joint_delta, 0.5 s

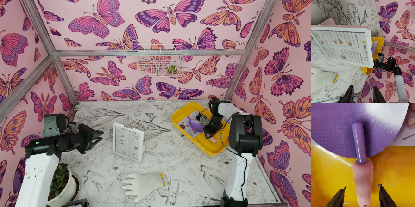R joints -5 122 93 -62 1 -43, 395 -338 41, -4 -1 -100, 62 -79 -2, 44. L joints 10 57 60 -55 42 -55, 258 233 274, 56 -59 -58, 48 -34 81, 24. Camera -130 25 852, 70 -4 -71, -4 -100 2

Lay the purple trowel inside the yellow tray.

R473417558380498475501 L500500500500500500501
